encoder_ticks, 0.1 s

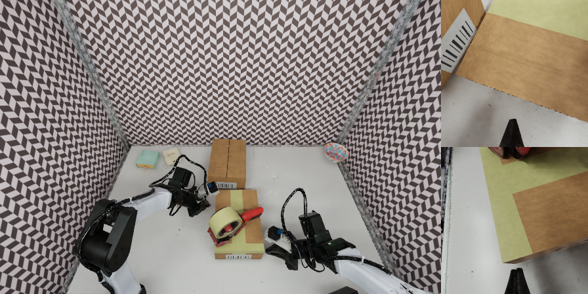R joints 19 61 21 -19 -44 -42, 168 -124 72, 12 77 -63, 96 -25 -12, 0. L joints -19 100 58 -19 29 44, 344 102 67, 23 -60 -77, -94 -34 -1, 0. Camera -91 28 856, 70 3 -72, 2 -100 -1
2260,2747,2284,1833,1548,1575,0,1835,3182,2704,1827,2381,2553,0

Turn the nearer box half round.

2260,2748,2278,1893,1641,1586,0,1835,3182,2704,1827,2381,2553,1
